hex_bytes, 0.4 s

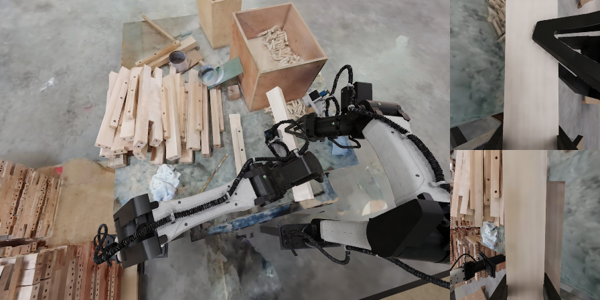R 222 541 276, -72 66 21, 69 72 12, 28. L 223 551 192, 52 62 59, 71 -70 11, 40. Camera 735, 2 93 36, 100 -2 0

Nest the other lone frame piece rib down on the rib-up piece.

7FC8077A27E38057F75B37FD7EB8038147E780AFE9
